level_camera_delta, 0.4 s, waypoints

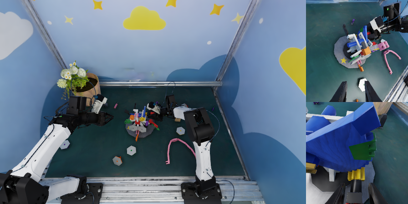R -20 818 563, -86 49 17, 14 -8 99, 34. L -227 648 429, 60 64 48, 79 -38 -47, 29. Camera 889, 0 77 63, 100 0 0

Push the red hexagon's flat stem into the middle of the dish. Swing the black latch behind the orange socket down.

R538481487494505496501 L541484530473466495499
